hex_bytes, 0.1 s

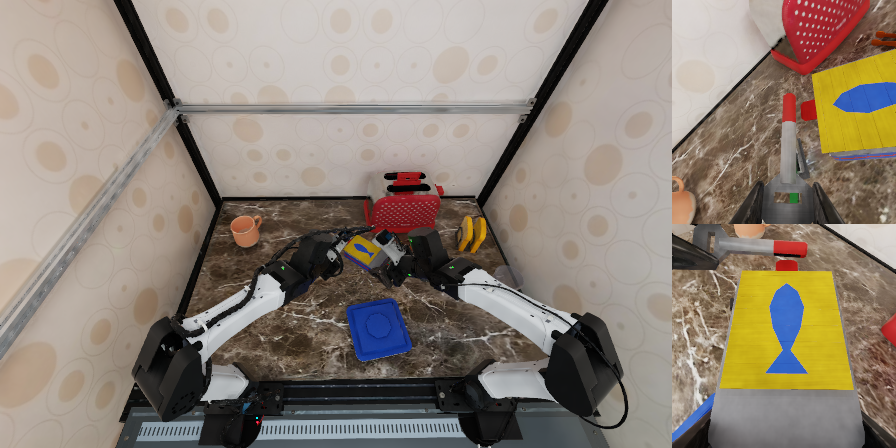R 128 696 432, -62 63 47, 61 0 79, 76. L -13 666 458, 32 57 75, 70 39 -60, 33. Camera 879, 0 77 64, 100 0 0

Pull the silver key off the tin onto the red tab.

8008008008008008004E0800800800800800800C1A
